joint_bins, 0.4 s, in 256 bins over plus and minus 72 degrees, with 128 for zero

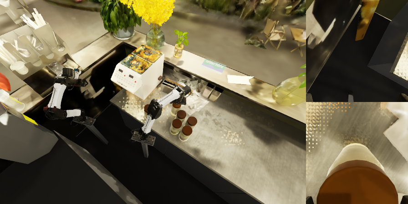R joints -35 112 110 -78 -8 -44, 348 -526 181, 22 2 -97, 17 -99 2, 94. L joints 13 58 75 -71 5 1, 238 349 282, 59 5 -80, 15 -99 5, 94. Camera -357 -505 1226, 52 16 -84, 29 -96 0

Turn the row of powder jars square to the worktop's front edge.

128 130 127 129 128 128 255 128 128 128 128 128 128 255
